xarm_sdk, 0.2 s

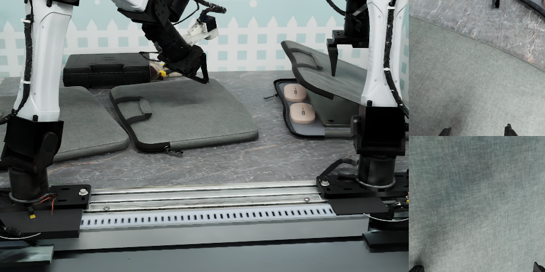R 353 -370 117, 5 -2 -100, -19 -98 1, 78. L 380 -11 105, 41 -51 -75, -82 -58 -5, 40. Camera -865 74 502, 91 -7 -40, -8 -100 0
right.set_servo_cartesian([353.2, -370.0, 117.0, 179.5, -2.8, -10.9])
right.set_gripper_position(721)
left.set_servo_cartesian([380.0, -10.7, 105.5, -176.2, -40.8, -57.3])
left.set_gripper_position(367)

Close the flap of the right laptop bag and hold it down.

right.set_servo_cartesian([359.0, -365.8, 88.2, 181.4, -5.9, -10.1])
right.set_gripper_position(719)
left.set_servo_cartesian([422.8, -83.2, 93.3, -173.2, -42.3, -63.9])
left.set_gripper_position(374)
